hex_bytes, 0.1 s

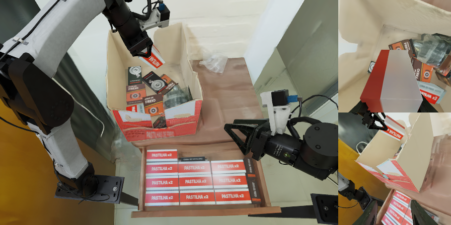R 144 425 195, -71 34 61, 68 55 48, 48. L -95 411 462, 24 93 26, 45 14 -88, 57. Camera 649, -3 87 48, 100 4 0

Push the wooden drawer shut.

71A7B678E7B674C6AC9447667B98BB7F26FD8D59F9
